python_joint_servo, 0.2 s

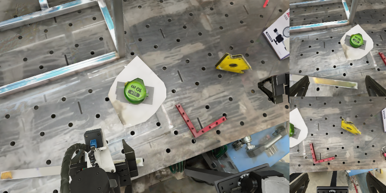R joints -13 77 97 -85 -6 -11, 270 -251 268, 43 1 -90, -1 -100 -2, 93. L joints 1 46 59 -57 5 4, 234 203 225, 72 -6 -69, -8 -100 0, 93. Camera 197 147 743, 25 -13 -96, -28 -96 6
right.servo_j([-0.221, 1.350, 1.698, -1.488, -0.107, -0.184])
right.gripper.move(0.093)
left.servo_j([0.020, 0.796, 1.029, -0.998, 0.080, 0.074])
left.gripper.move(0.093)

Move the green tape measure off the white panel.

left.servo_j([-0.097, 0.892, 1.008, -0.910, -0.070, -0.064])
